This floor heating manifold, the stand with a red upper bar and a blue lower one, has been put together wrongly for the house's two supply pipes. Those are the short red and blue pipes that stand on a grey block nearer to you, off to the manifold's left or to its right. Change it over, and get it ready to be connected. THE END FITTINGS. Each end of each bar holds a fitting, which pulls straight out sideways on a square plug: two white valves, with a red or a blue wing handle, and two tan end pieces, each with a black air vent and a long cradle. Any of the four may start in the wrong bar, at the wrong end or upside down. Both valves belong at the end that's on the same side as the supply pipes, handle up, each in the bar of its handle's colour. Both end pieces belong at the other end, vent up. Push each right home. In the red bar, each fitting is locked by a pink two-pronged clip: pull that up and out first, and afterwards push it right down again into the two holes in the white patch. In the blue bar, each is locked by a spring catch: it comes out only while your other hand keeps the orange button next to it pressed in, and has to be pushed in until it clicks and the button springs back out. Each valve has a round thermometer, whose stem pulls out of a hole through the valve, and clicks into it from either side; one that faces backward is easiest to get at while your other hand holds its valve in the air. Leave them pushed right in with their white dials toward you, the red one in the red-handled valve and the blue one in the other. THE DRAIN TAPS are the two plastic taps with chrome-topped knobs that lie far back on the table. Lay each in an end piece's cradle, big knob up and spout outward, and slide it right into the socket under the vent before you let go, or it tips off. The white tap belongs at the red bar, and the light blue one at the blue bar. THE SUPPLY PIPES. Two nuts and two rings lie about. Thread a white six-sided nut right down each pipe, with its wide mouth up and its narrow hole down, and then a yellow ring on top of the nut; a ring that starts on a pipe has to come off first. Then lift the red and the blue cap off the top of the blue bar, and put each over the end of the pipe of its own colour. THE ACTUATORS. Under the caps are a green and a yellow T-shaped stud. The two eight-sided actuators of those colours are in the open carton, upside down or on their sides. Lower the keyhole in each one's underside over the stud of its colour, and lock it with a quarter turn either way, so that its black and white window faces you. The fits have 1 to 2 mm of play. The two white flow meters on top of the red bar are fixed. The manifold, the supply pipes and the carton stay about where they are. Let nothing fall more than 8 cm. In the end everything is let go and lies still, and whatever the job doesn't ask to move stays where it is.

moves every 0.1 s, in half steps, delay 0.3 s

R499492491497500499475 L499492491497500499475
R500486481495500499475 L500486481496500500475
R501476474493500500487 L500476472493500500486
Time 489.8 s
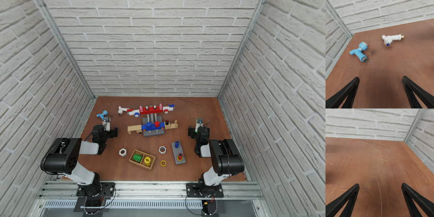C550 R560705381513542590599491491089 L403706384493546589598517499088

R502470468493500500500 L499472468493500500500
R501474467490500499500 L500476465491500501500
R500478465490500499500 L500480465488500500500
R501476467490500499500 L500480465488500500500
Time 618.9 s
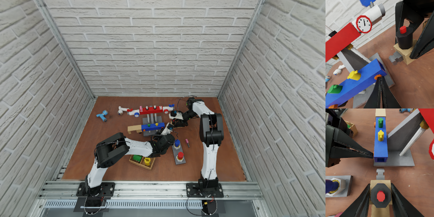C550 R515701382427567490486500599037 L499702375504534594585548479000

R496498500
hold
hold
hold
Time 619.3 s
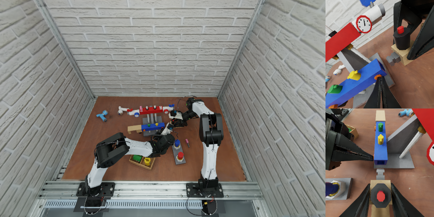C550 R514700382425565489486500599037 L499702375504534594585548479000

hold
L500500481
L502502464500496500500
L501502451
L500504439
L503504447
L508504455497504502500
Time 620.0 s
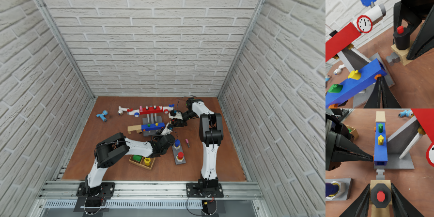C550 R514700382425565489486500599037 L499702374502533594586547481000

L512504462495508503500
L517504462495512503500
L495500454488514500500
L470498443482514497500
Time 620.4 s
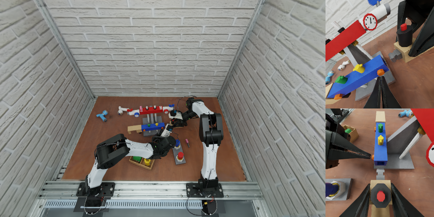C550 R514700382425565489486500599037 L497701372498532595587547486000

R510480494503510498490 L426492428470516493500
R518460487508520498490 L399488421460518484500
R514422468512540497490 L373490425455516483500
R506378459521556496490 L363500428452516482500
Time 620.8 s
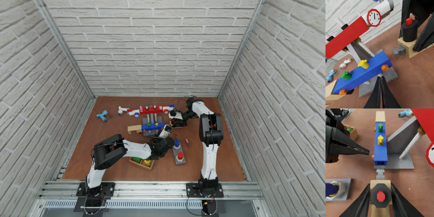C550 R514700382425565490486500599037 L491700369499535594587547483000

R461364463528566500490 L364512430451516485500
R420374471526570505490 L365522427451516488500
R380422479516564507490 L368526428453516489500
R369462493507564508490 L371530426453516489500
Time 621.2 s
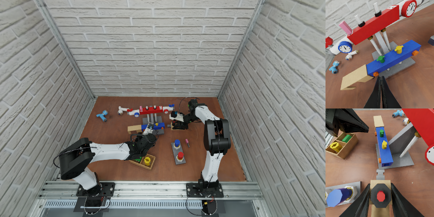C550 R514688373426567507507497600037 L466692364503548588592533479000

R371488503503560505490 L375534424455518487500
R375494506503558505490 L381538420457520486500
R373488507507554508490 L395538419462522483500
R368492510506550510490 L408538418465524481500
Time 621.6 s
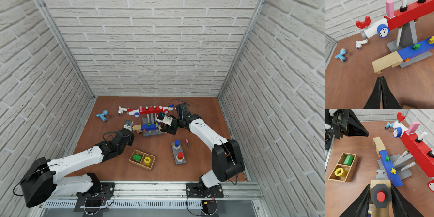C550 R490682361429568521525496597037 L438686361504557582596519482000

R361498514506546513490 L426534423471524480500
R356488521508546516490 L441530430476524480500
R360478531511542519490 L457526437482524478500
R366476534512540521490 L465516446489522478500
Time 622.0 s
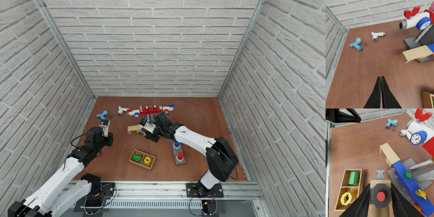C550 R467688353436572526538500593037 L410683355500561579599510492000

R379484540512538521490 L469504460497512483500
R389492541511536519490 L469490476503504489500
R396500544513536518490 L504490491504512491500
R398502548515536517490 L529496499502520492500
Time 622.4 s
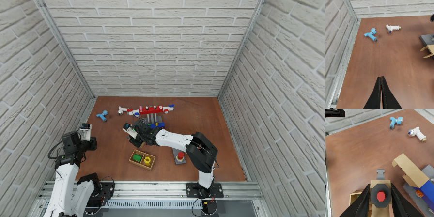C550 R445693350438572531548503588037 L390685347494565576600504504000

R404502551517536516490 L548504502500524488500
R408504553517536516490 L549506501500524488500
R417510555518538515490 L548506502500522488500
R422518557519540512490 L548506502500520488500
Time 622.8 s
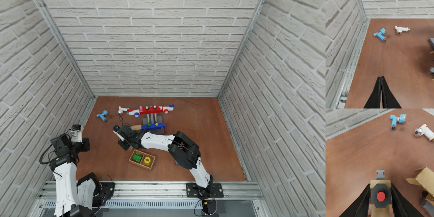C550 R429702351442573537557503582037 L385682346490564576600505508000

R433516548518532510490 L540506501500518488500
R443508537515522510490 L531504500499512491500
R469488530515516510490 L518504499500508496500
R485470530515514510490 L509502499
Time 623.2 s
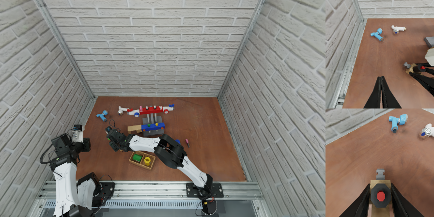C550 R414710355445570546566502575037 L388683346497564577600503502000

R495460531515514510490
R494458532516512511490
R493460530516512511490
R492460528513510511490
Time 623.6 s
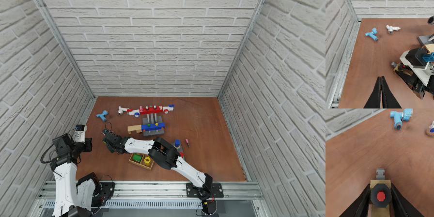C550 R411714355447571547568502573037 L391683346501564577600500499000

R492462526513510511490
R492466521511506510490
R493474516508504509490
R496484509503502505490
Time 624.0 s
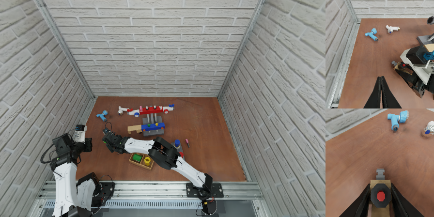C550 R411712357448569551570500572037 L391683346501564577600500499000

R499488505
R501492502
R500494500
R500494500
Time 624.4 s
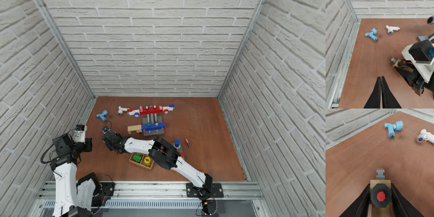C550 R410710358447565554571500570037 L391683346501564577600500499000

R500494500
R499494498
R501496497
hold
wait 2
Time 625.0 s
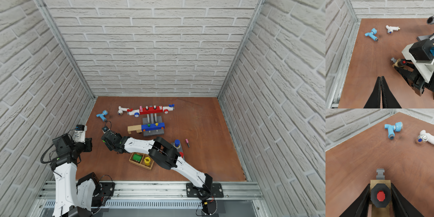C550 R410709359446565554571500570037 L391683346501564577600500499000

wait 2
R499512498
R497526499501498502490
R499536498
R501546497500498500490
R502546496
R501540497
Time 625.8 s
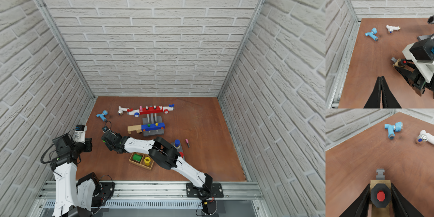C550 R410709359446564554571501570037 L390683346501564577600500499000

R501538497
R502538496
R502540496
R502540496
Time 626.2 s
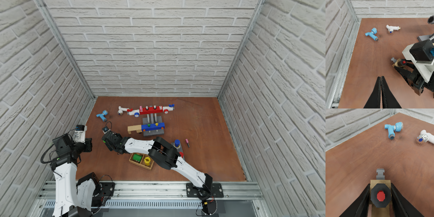C550 R410710359446564555571501570037 L390683346501564577600500499000

R502538496
R502534496
R503530498
R503522498
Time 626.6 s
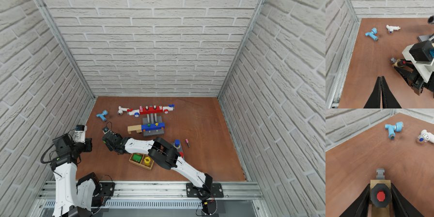C550 R410711358445563554571501570037 L390683346501564577600500499000

R502510499
hold
hold
hold
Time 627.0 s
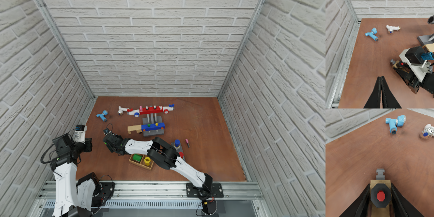C550 R410715358446565554571501571037 L390683346501564577600501499000

R500498500500500500518
R500498500500500500518
R500498500500500500517
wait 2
R504502500
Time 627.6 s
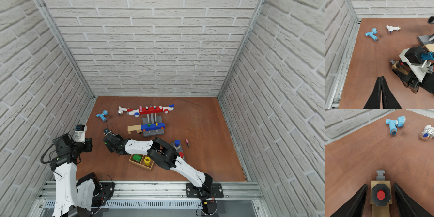C550 R410715358445564554571501571054 L390683346501564577600501499000

R504502500
hold
R513488487
R526476477
R539456467500502500500
R543430460
R553400461497510499500
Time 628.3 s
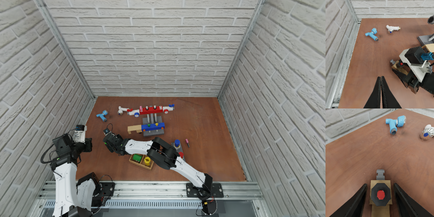C550 R412716358447565553571500571054 L390683346501564577600501499000

R568380466493518497500
R602372480486530485500
R640382488481538472500
R660396501478542467500
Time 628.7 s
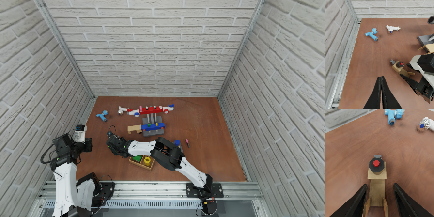C550 R420710351450569552571499570054 L390683346501564577600501499000

R663400511478540467500
R658402537481538476500
R652404555486534485500
R643410563489530493500
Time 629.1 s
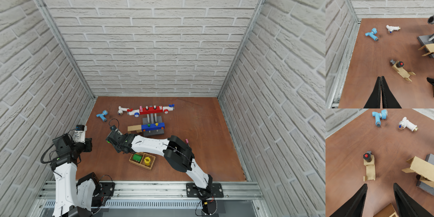C550 R437694349466579550580496560054 L390683346501564577600501499000

R631414566490524499500
R624418565490520503500
R622420566491518505500
R625424564493516504500
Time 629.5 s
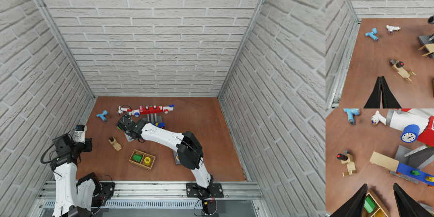C550 R458683361480584550589494546054 L390683346501564577600501499000

R624426563493514504500
R626428562494514506500
R623430561497512507500
R623438564498512508500
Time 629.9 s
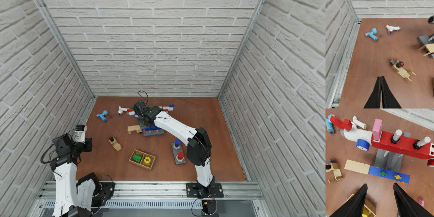C550 R478676375486587548594497534054 L390683346501564577600501499000

R619444569500510512500
R602458569503508512500
R586472569503506512500
R559484555503504510500
